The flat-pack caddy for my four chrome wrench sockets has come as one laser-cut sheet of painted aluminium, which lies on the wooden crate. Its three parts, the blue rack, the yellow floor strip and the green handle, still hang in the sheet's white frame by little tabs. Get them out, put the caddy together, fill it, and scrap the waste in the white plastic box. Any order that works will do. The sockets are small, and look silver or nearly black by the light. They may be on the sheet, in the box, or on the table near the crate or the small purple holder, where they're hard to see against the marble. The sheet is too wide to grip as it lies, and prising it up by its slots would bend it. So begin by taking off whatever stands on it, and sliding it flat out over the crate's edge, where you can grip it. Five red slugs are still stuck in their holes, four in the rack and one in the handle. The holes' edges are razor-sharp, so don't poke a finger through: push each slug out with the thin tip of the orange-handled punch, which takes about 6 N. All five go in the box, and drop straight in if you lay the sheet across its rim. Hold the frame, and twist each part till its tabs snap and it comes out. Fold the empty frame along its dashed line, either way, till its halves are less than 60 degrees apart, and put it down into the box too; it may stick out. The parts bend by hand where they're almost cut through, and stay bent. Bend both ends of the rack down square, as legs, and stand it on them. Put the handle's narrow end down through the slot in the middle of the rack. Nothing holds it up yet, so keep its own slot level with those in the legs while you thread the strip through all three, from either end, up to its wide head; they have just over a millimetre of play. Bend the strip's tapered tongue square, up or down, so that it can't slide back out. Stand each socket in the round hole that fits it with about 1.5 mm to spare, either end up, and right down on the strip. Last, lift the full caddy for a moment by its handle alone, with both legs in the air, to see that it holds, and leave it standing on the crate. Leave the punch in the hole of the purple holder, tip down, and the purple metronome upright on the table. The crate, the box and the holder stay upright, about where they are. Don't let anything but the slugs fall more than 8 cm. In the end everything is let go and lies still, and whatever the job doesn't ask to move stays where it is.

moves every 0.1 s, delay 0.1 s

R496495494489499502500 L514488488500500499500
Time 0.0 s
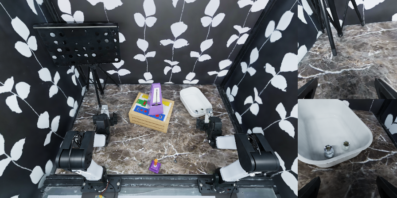C551 R597707372515550585599485491093 L431700376477538589597516518093

R492490488479498504500 L528476476500500498500
R488481488471498506500 L537465466500500497500
R487482486466498507500 L535463462499498497500
R486497488459497508500 L529474459495495497500
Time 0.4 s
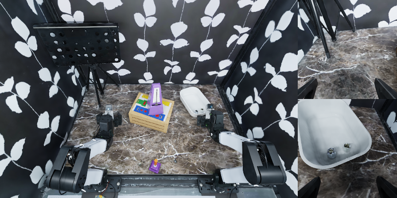C551 R596701372514558580599486493093 L441691371482535592598515513093

R485507490454497508500 L528481459492494498500
R486512496458498507480 L528476464493492498500
R488512496463498506480 L528470468495491498500
R490509494470499505465 L529466475496491499500
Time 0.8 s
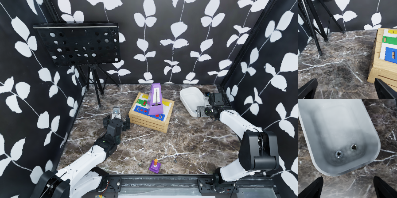C551 R592694379506584554600492500079 L459680358489538592599510508093

R491504497474499505475 L529466479496490499500
R491502507474499505479 L531466489497490499500
R490502516471499505491 L534467496498490499500
R492512519471499504500 L535468505499491500500
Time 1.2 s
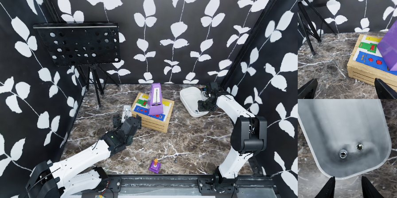C551 R590694385502594534600497503043 L475668353490541591599507508093

R495522512470500502500 L536467510500492499500
R497521493476500501500 L538466514500493499495
R498513483482500501500 L539466516500494499495
R498503478488500501500 L541466517500495499493
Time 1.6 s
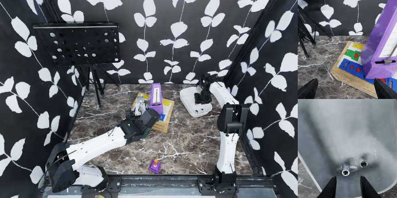C551 R589699395500599514600499504041 L492658358489543590599505511090

R498497486493500501500 L541467517500495500495
R498498492496500501500 L541468517500496500494
R499499494497500501500 L542468517500496501500
R499500496 L523480510500496502500
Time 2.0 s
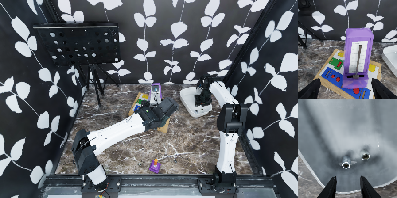C551 R589699392500600509600500504041 L508648364490543589599501511083

R499500498 L505491503500496503500
L490500497499496505500
L490498498500497504500
L492496499501497503500
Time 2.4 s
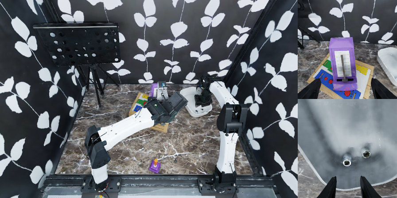C551 R588698391499600507600500504041 L515645366489545589599500512081

L494495500502497502500
L495495500502497502500
L497495501
L499496501
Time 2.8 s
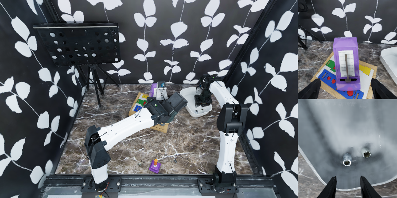C551 R588699391499600507600501504041 L514644366486544589599503514081

hold
hold
L502502500
L502502500
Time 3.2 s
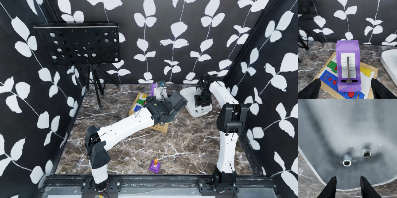C551 R588699391499600506600501504041 L513643366485543589599503515081

hold
hold
hold
R499510499 L498501504500512499500
R499520499 L496503508500523499500
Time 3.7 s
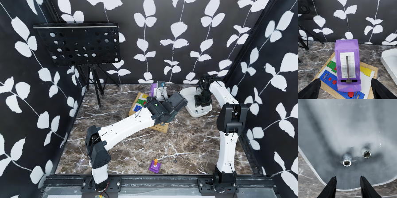C551 R588699391499600507600501504041 L514644366486543589599503514081

R498529499 L496502510500533499500
R497531500 L498489515502537495500
R498526504 L506482515504541493500
R499523504 L511486512504545494500
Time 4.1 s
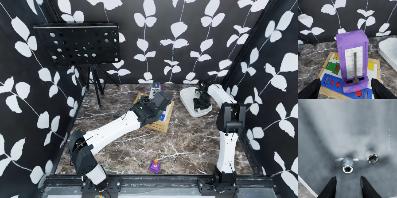C551 R588707389499600504600501504041 L508649369506548588599505491081

R500520504 L513491509504547496500
R500520503 L514492506504548496500
R500515502 L514491503505548496500
R500510501 L514489500505549495500
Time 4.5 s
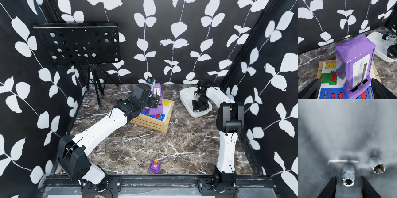C551 R588712390499600506600501504041 L505650376537550579590501457081

R500505500 L513490498505549495500
R500503499 L513492498505550495500
R500504498 L517494498505549496500
R500504498 L518497496504547496500
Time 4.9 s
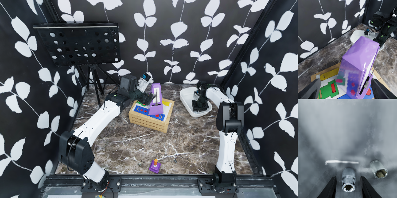C551 R588714391499600507600501504041 L504650381565548559568499427081

R500503498 L528501494504536496500
L534506494503525496500
L527503491503516496495
L518496492503511496495
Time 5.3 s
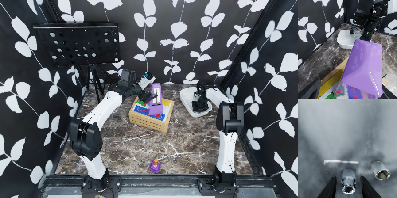C551 R588715390499600506600501504041 L508653384578548540547498412081

L509488494504508495500
L505485495505506495500
L505487495504505496500
L504488496504505496500
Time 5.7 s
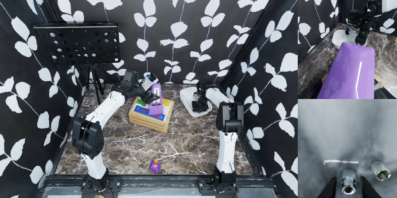C551 R588715390499600506600501504041 L512655382581548535541497409077

L503489497504504496479
L502490498504503497479
L501493498503502498490
L500495498
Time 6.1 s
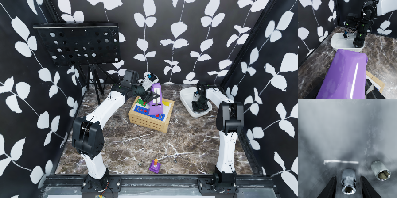C551 R588715390499600506600501504041 L513653382583545533538498408057

L499497498
L498498499
L498498499500500500469
L498499499500500500469
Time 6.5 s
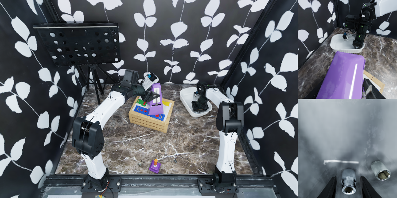C551 R588715390499600506600501504041 L514652382584543533537499407052

L498500499499499501479
L499500499499499501480
L499500499499499501480
L499500500499499501480
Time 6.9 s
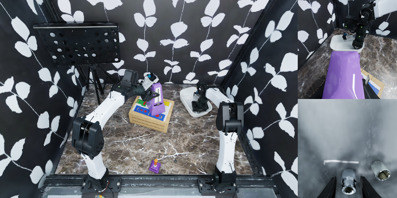C551 R588715390499600506600501504041 L514652382584543532536499407046

L499500499
L499500499
hold
hold
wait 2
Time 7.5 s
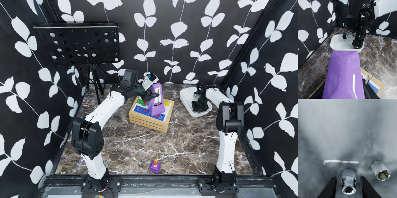C551 R588715390499600506600501504041 L513652381584544533537499407046

hold
hold
R500499500500500500490 L500492501
R500499500500500500490 L500483501
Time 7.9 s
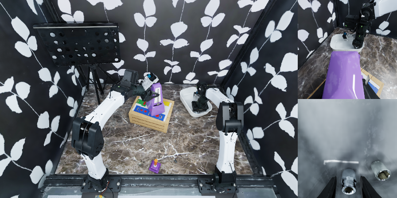C551 R588715390499600506600501504039 L513652381584544533537499407046

R500499500500500500476 L498469500501499499490
R500499500500500500480 L499456501503499498490
R500499501500501500489 L483460495505491496490
R500499501500500500490 L467470489506484495490
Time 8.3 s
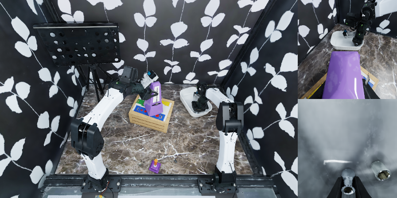C551 R588715390499600506600500504022 L511648380581549533540496408046

R500491501501500500490 L451486482505477496490
R500484501 L444486483508473495490
R500468501 L445481489512471495490
R500453502 L446479493514471494490
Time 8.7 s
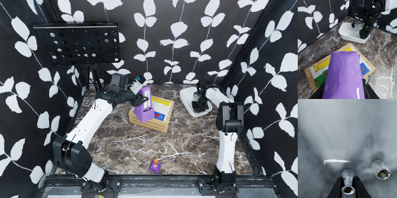C551 R588715390499600506600501504022 L497649371571554545557493418046

R500442503 L446480495514470495490
R500440498 L445481496514470495490
R501451472 L444483495514470496490
R502464449 L443483495514470496490
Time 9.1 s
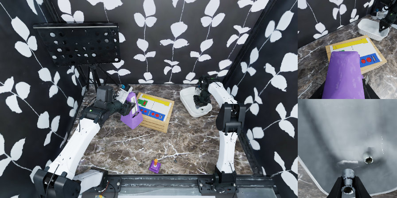C551 R588700392499600509600501504022 L476651361550554567581497442046

R506475431498501500490 L442484494513470497490
R508478434501502500490 L441485493512470497490
R516494445504505500490 L441488492511470498490
R522510454505508500490 L440492490510470499490
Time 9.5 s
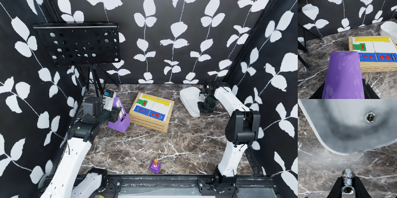C551 R588693369499600502600501504022 L458651354526551582595500470046

R528524459505510500490 L440494489509470499490
R529530463505511499490 L439494488509470499490
R524531473507509499490 L439493488509470500490
R520531482508507499490 L439493487509471501490
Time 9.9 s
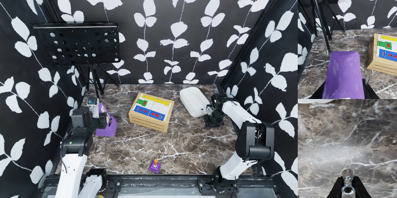C551 R596703350499600499600501494022 L439654346498551586600501502046

R513528498508504499490 L440493487509471501490
R508526508508502499490 L439493487509472502490
R505519514508500499490 L439493487509472502490
R504517512506500499490 L438492487509473503490
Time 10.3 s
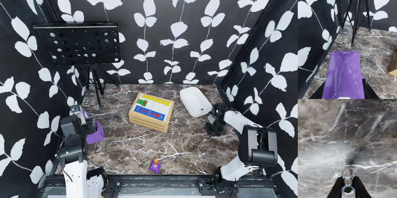C551 R599712344500600501599501489022 L422657338474552581595501530046

R503511508503500500490 L442495489510475504490
R503507506 L446498491510478506490
R503504505 L458505499511484507490
R503504503 L466507504512489508490
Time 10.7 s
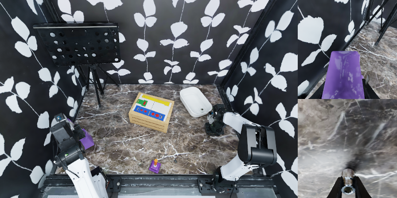C551 R599715347500600506599501489022 L403665329450556566580501560046

R503503502 L476507510513494510490
R503503501 L481505513514497510490
R503502501 L484502515514499511490
R502502501 L484501516514499511490
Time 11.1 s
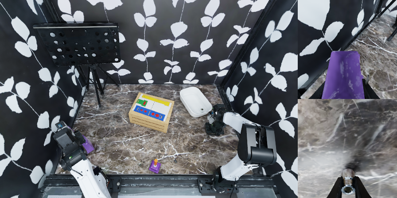C551 R600715347500600506599501488022 L400678326446558561576501565046

R501502501 L485497516514499511490
R500502501 L487499515513500510490
L489500512510500509490
L491503510507500507490
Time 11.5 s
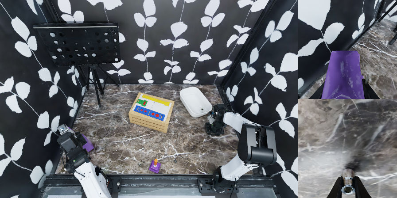C551 R600715347500600506599501488022 L398683328443549565575500566046

L493502507505500505490
L494501506503500504490
L495501505502501503490
L495501504502501503490
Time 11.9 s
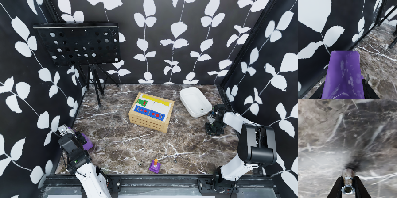C551 R600715347500600506599501489022 L397683329441546567575499566046

L495501504502501503490
L495501505502501503490
L496501504501501503490
L497500503
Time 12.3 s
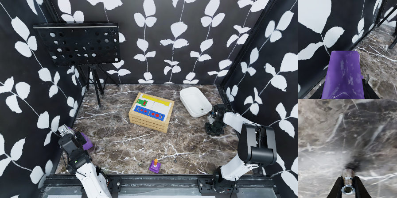C551 R600715347500600506599501489022 L397683330441544568575499566046

L498500501
hold
hold
hold
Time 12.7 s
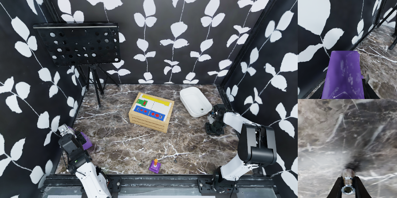C551 R600715347500600506599501489022 L396683330441543569576500565046

hold
R500501500500500500519 L500500500500499500514
R500500500500500500519 L500500500500500500508
R500500500500500500513 L500500500500500500528
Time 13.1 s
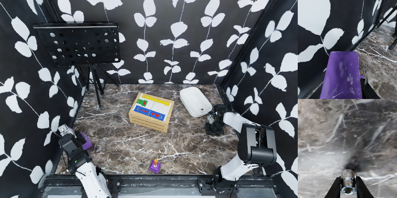C551 R600716347500600506599501489033 L396683330441543568576500565051

R500498499 L501501500500500499520
R500497499 L502502500500500498512
R500497498 L502502500
R499498498 L501502500
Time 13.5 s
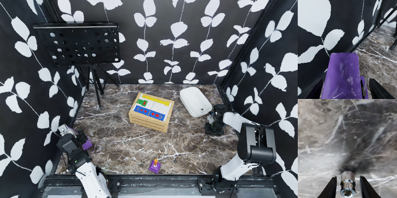C551 R600716348500600506599501489040 L396683330440542568576501565075

R499498498 L501502500
R499497499 L506486495
R499498499 L510469490
R500485499 L510445490
R499473498 L508430492
R499455506502496500500 L514440503503507506500
